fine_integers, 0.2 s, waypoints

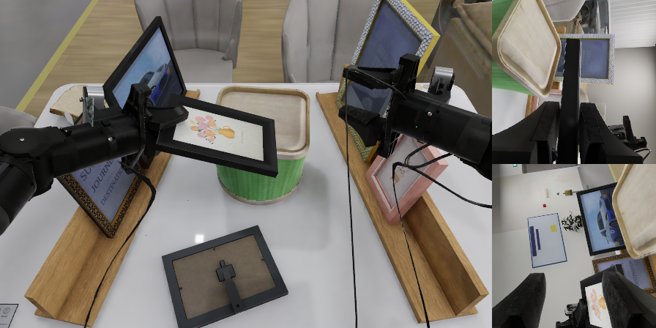R 455 -151 357, 69 71 -13, -19 0 -98, 48. L 433 116 323, 65 -70 -29, 9 -32 94, 13. Camera 3 6 706, 67 1 -75, 0 -100 -1
45526,-15120,35687,-15484,7585,-4694,4805,43340,11638,32319,18317,5650,6204,1301

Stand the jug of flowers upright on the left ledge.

45598,-15082,35268,-15441,7649,-4556,4816,42106,14385,30168,19704,4879,6749,0
